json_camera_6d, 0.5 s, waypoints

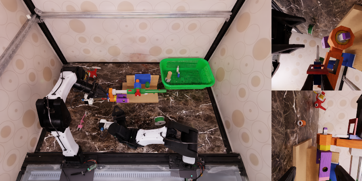R -109 124 844, -29 -63 72, -4 -75 -66, 61. L -174 25 819, 85 38 35, -1 -66 75, 11. Camera 912, 0 -53 -85
{"right": {"position": [-0.109, 0.124, 0.844], "rotation": [-0.957, 0.216, -0.193, -0.035, -0.749, -0.662], "gripper": 0.061}, "left": {"position": [-0.174, 0.025, 0.819], "rotation": [-0.519, 0.644, 0.562, -0.014, -0.664, 0.748], "gripper": 0.011}}

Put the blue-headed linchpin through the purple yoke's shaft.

{"right": {"position": [-0.093, 0.098, 0.844], "rotation": [-0.962, 0.155, -0.224, -0.001, -0.826, -0.564], "gripper": 0.062}, "left": {"position": [-0.175, 0.013, 0.834], "rotation": [-0.518, 0.542, 0.662, -0.013, -0.778, 0.628], "gripper": 0.000}}
